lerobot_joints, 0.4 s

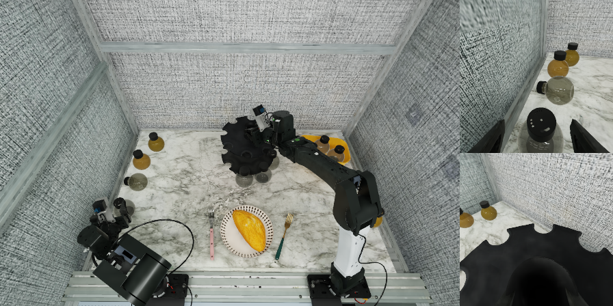R joints 25 113 94 -4 -15 -5, 518 -17 252, 69 61 -39, 66 -75 -1, 38. L joints 62 68 6 48 44 11, 236 492 132, 94 28 -18, 28 -96 -1, 68. Camera -126 66 888, 63 0 -77, 0 -100 0
{"right_j1.pos": 24.5, "right_j2.pos": 112.8, "right_j3.pos": 94.0, "right_j4.pos": -4.4, "right_j5.pos": -15.5, "right_j6.pos": -5.5, "right_grip.pos": 40, "left_j1.pos": 61.8, "left_j2.pos": 68.4, "left_j3.pos": 5.8, "left_j4.pos": 48.0, "left_j5.pos": 43.7, "left_j6.pos": 10.7, "left_grip.pos": 73}

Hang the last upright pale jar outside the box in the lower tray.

{"right_j1.pos": 24.5, "right_j2.pos": 112.8, "right_j3.pos": 94.0, "right_j4.pos": -4.4, "right_j5.pos": -15.5, "right_j6.pos": -5.5, "right_grip.pos": 34, "left_j1.pos": 58.7, "left_j2.pos": 75.7, "left_j3.pos": 5.2, "left_j4.pos": 56.3, "left_j5.pos": 40.7, "left_j6.pos": 9.6, "left_grip.pos": 73}
